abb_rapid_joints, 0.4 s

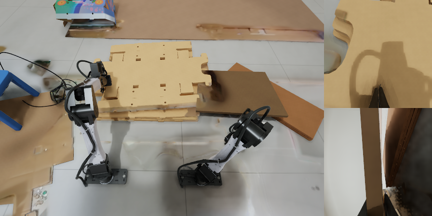R joints -49 117 28 85 -23 87, 333 -515 98, 90 -43 -6, -6 0 -100, 17. L joints 10 125 88 -9 1 0, 567 332 70, 70 12 -70, 18 -98 1, 0. Camera -158 -32 867, 55 -1 -84, 1 -100 1
T_ROB_R: MoveAbsJ [-49.4,117.1,27.9,85.0,-23.5,86.7], vmax, fine, tool0;
T_ROB_R: g_MoveTo 17.1;
T_ROB_L: MoveAbsJ [10.2,124.8,88.5,-8.9,1.0,-0.4], vmax, fine, tool0;
T_ROB_L: g_MoveTo 0.0;

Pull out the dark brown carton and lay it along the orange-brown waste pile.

T_ROB_R: MoveAbsJ [-59.7,124.2,40.7,87.3,-32.4,92.6], vmax, fine, tool0;
T_ROB_R: g_MoveTo 0.0;
T_ROB_L: MoveAbsJ [10.6,125.6,88.5,-9.5,0.6,-0.2], vmax, fine, tool0;
